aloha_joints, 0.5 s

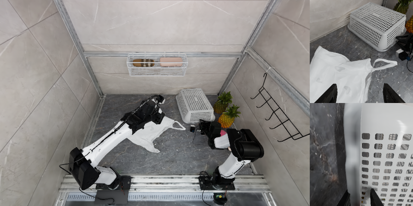R joints -2 100 22 54 -9 -94, 399 -294 59, 90 13 -41, 41 5 91, 27. L joints -40 80 74 -29 -2 -1, 327 35 285, 64 -50 -58, -62 -78 -1, 62. Camera -120 68 897, 65 0 -76, 0 -100 1
[-0.695, 1.404, 1.299, -0.512, -0.039, -0.012, 0.66, -0.041, 1.750, 0.380, 0.944, -0.165, -1.646, 0.29]

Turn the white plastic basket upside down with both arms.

[-0.695, 1.404, 1.299, -0.512, -0.039, -0.012, 0.66, -0.046, 1.734, 0.356, 0.796, -0.147, -1.671, 0.29]
